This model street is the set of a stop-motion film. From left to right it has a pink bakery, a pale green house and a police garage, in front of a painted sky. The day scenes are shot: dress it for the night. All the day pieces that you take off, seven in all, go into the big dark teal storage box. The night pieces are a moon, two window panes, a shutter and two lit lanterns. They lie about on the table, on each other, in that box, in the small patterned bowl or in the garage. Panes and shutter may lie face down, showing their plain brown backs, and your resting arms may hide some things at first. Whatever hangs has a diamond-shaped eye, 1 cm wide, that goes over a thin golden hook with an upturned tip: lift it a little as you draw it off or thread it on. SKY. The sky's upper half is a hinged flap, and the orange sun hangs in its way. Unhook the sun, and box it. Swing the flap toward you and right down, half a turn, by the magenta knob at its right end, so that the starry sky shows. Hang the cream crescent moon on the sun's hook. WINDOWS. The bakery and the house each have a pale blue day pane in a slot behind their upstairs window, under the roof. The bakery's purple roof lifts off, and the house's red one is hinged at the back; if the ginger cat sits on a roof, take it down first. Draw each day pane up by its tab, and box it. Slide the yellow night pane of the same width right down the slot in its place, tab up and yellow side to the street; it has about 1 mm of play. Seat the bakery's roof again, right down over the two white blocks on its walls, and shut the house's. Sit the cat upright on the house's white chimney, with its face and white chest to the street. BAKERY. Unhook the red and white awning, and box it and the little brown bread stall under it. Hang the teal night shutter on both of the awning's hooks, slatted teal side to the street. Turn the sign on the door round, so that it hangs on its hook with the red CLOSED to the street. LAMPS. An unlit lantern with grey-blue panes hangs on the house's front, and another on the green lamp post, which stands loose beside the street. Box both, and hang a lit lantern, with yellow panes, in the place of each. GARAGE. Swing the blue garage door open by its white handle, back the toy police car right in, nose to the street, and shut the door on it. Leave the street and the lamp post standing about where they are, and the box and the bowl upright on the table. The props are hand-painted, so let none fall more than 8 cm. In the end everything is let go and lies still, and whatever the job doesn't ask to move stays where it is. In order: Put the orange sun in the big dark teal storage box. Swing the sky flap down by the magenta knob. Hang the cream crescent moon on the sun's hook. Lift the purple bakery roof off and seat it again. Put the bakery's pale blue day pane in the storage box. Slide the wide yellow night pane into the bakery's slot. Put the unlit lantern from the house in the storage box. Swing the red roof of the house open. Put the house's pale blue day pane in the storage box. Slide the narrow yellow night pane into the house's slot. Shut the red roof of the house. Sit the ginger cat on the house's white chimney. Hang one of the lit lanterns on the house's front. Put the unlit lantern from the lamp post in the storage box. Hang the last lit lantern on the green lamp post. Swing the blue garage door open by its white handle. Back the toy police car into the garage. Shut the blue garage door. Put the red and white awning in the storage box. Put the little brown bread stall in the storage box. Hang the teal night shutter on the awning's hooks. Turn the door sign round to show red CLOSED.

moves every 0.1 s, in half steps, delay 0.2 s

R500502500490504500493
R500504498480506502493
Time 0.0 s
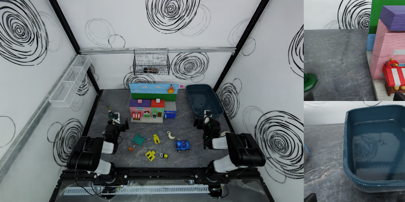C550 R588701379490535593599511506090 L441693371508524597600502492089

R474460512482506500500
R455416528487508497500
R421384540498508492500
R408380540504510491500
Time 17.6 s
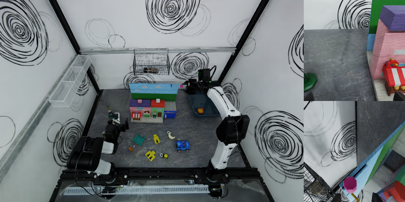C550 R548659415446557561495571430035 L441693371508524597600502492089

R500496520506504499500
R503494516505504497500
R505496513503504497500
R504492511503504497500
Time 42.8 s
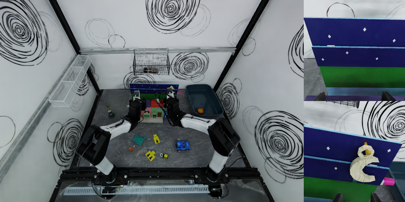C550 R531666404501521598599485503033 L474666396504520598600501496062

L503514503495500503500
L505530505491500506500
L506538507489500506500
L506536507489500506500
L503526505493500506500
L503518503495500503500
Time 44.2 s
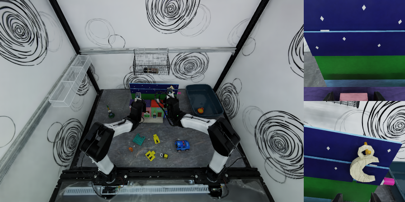C550 R531666404501521598599485503033 L475673397503525597600503496028

L500500502498500502473
L500500502498500502473
hold
hold
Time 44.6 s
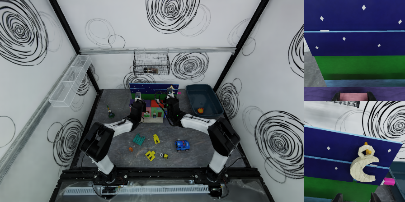C550 R531666404500522598599485503033 L475673397503526597600503496028

hold
hold
L500476500502500500490
L498452502504500499490
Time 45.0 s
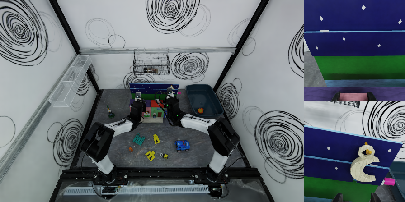C550 R531666404500522598599485503033 L475673398503526597600504496028

L497446503
L496438501
L494430499507500496490
L493420495507500494490
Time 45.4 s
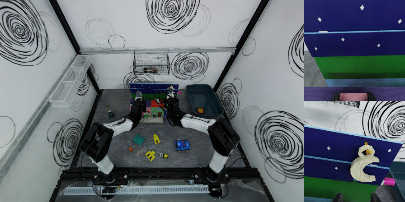C550 R531666404500522598599485503033 L475672398503529596600506495028

R493486477504498511525 L492402491509500494490
R486472452509496521525 L492392490509500494490
R464464408506492527514 L469420472503500497490
R445448375507492533500 L449456454496500501490
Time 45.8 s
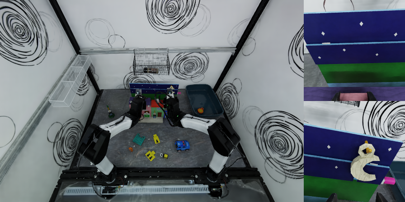C550 R530668400498522597599487505057 L475662398503529596600506496028

R403442382506494529500 L416486422488498503490
R377456404501500522500 L387506402482496504490
R354484449497508513500 L372510388480492504490
R344500480497514507500 L370504383480490502490
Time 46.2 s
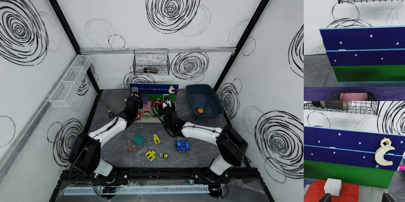C550 R509659381485517597599501515058 L462659387499534594600507499028

R357536531497520503500 L377504385482488502490
R375560564494524501500 L380508387480486500490
R407568590495524503500 L395512400484484499490
R435568596497524507500 L409512411485484497490
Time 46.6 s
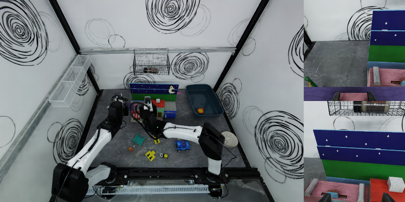C550 R481664385487518598599505512058 L439655370487540591599508510028

R470546570502518510500 L435512434489488498490
R489526543505514513500 L451506453491490498490
R505522513503510505500 L472504473497494497490
R507520505500508502500 L483498485
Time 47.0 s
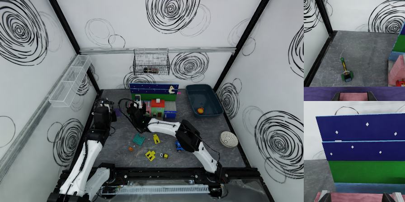C550 R475674395493519598600507506058 L427656361478545587598509520028

R509516502500506500500 L492488493505500497490
R509518502500506498500 L497484495508500498490
R506518501500506498500 L501484496510502498490
R506516501500506498500 L502482498510502498490
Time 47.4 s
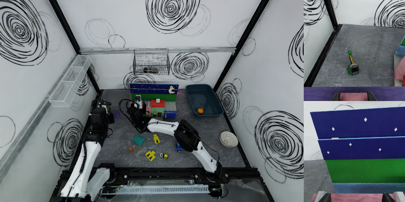C550 R475674395493518598599509505058 L425658360477548585597509521028

R506516501500506498500 L502482498510502498490
R507516503500506498500 L502482498510502498490
R506514501 L502484500508502498490
R504514501 L500490500506502499490
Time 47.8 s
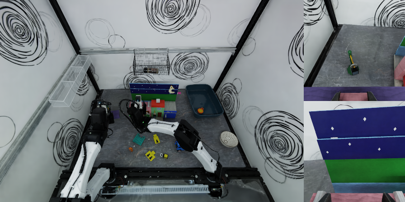C550 R475675395494518598600508504058 L426656359478546586597508521028

R502506500 L498496502
hold
hold
hold
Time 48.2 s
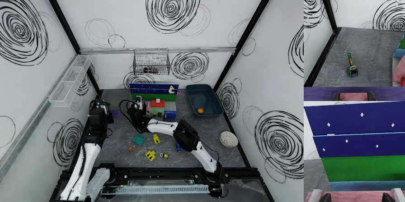C550 R476676395496518598600508503058 L425655359479545587598507520028

hold
hold
hold
hold
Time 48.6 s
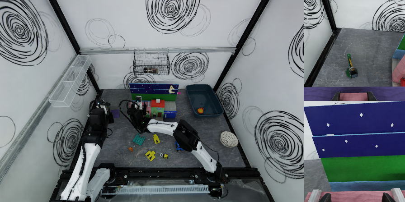C550 R476676395496518598600508502057 L426655359479544587598507520028

R496516499497500497495
R493532497497498495495
R494540499496498493495
R494538501496498493495
R496528499497498495495
R496520499497498497495
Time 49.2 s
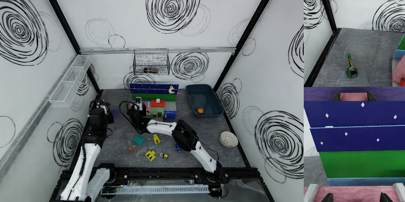C550 R476682396497520598600505502050 L426655359479544587598507520028

R496512499497498497495
R496508499500498498495
R498506498
R498504498
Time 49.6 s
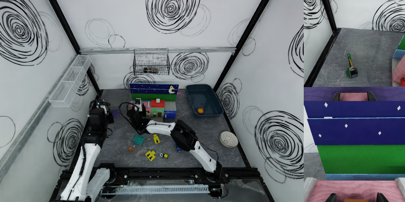C550 R476683396497520598600504502044 L426655359479544587598507520028

hold
R496500499
hold
hold
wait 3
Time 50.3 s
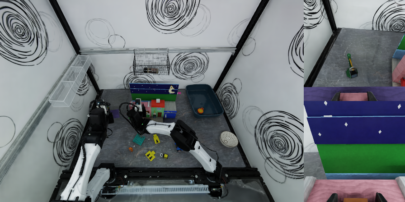C550 R476684396497520598600504502043 L426655359479544587598507520028

hold
hold
R498502498498500500495
R498500498498500500495
R500500498498500500495
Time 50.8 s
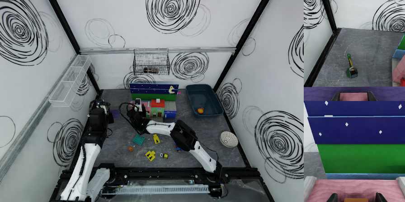C550 R475684396497520598600504503041 L426655359479544587598507520028

R500500500500500500495
R500498500500500500495
R500498500500500500495
R500498500500500500495
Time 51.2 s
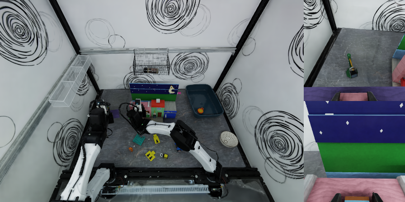C550 R475684396496521598600503503033 L426655359479544587598507520028

R500498500500500500495
R500498500500500500495
R500498500500500500495
R500498500500500500495
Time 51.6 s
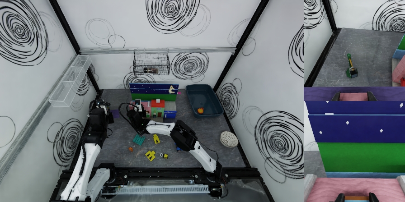C550 R475684395496521598600503503027 L426655359479544587598507520028

R500498500500500500495
R500498502500500500495
R500498500500500500495
R500498500500500500495
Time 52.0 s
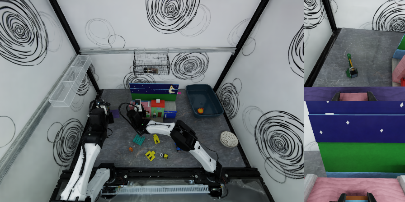C550 R475684395496521598600503503023 L426655359479544587598507520028

R500498500500500500508
hold
hold
hold
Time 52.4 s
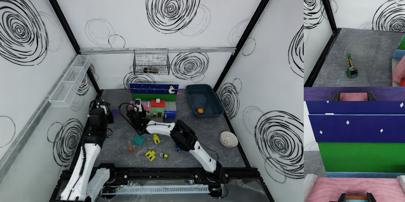C550 R475684395496521598600503503023 L426655359479544587598507520028

R500492502
R500486502
R500480502500502502500
R502474502
R503468503
R503464503503502505500
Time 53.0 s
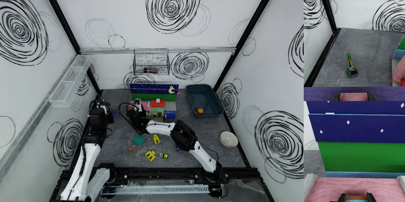C550 R475684395497522597600501503023 L426655359479544587598507520028

R503458503504502507500
R503454503506502509500
R505448503506502509500
R505444503506502511500
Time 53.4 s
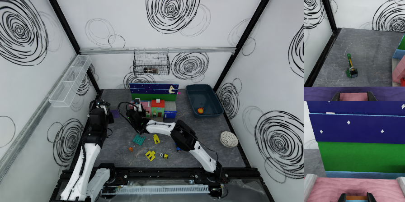C550 R475684395497523597600500503023 L426655359479544587598507520028

R505440503506502511500
R505436503506502511500
R505430503506502511500
R507426503506502511500
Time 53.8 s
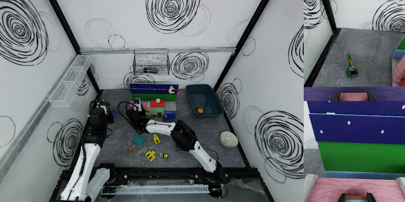C550 R475684396497523597600500503023 L426655359479544587598507520028

R507420503509502512500
R507414503509502512500
R506412501509502512500
R506410501509502512500
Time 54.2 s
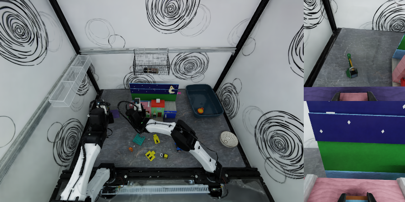C550 R475684396497525597600500503023 L426655359479544587598507520028

R507408503510502510500
R507406503510502510500
R505404503510502510500
R507404503510502510500
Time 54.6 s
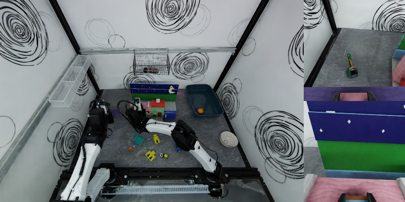C550 R475684396497526597600499503023 L426655359479544587598507520028

R506404501510502510500
R507404503513502512500
R507402503513502514500
R507402503513502514500
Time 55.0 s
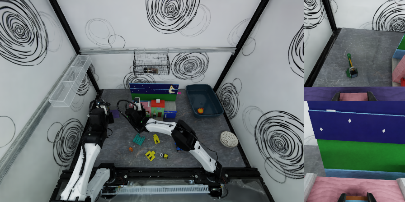C550 R475684396497527596600498503024 L426655359479544587598508520028

R507404503513502514500
R500500500500500500500
R500500500500500500500
hold
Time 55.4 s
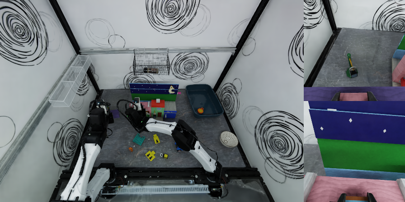C550 R475684395497528596600496504024 L426655359479544587598508520028

hold
R500494502503502505509
R500488502508502509500
R500490502508502510500
R500492502511504512500
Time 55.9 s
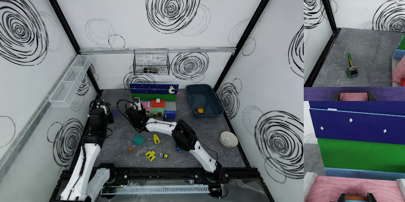C550 R475684395497528596600496505024 L426655359479544587598508520028

R500494500511504514500
R500494500514504517500
R502496500514504517500
R502500500512504518500
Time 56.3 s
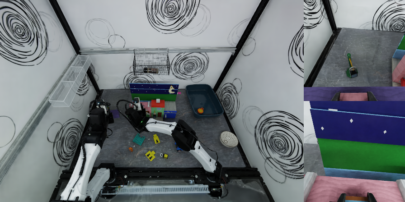C550 R475683396497526597600496504024 L426655359479544587598508520028

R502498500510504518500
R502498500508502517500
R503498497505502513500
R503514497500500510500
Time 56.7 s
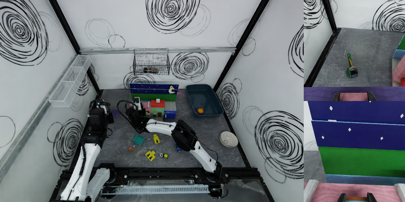C550 R475678396497520598600501503024 L426655359479544587598508520028

R502540498
R500560498493498497500
R500568498492498493500
R500570498490498494500
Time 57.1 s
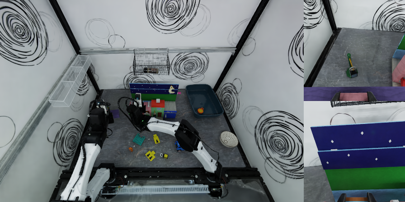C550 R475668396496515599600510502024 L426655359479544587598508520028

R500568498490498492500
R498566498490498490500
R498566498487498488500
R496564499487498488500
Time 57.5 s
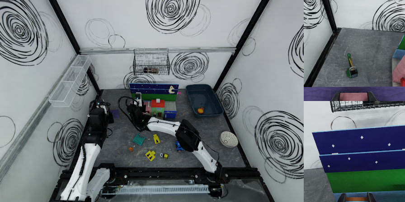C550 R475666396496514599599511503024 L426655359479544587598508520028

R496562501487498488500
R496560501487498488500
R498560498487498488500
R498564498487498488500
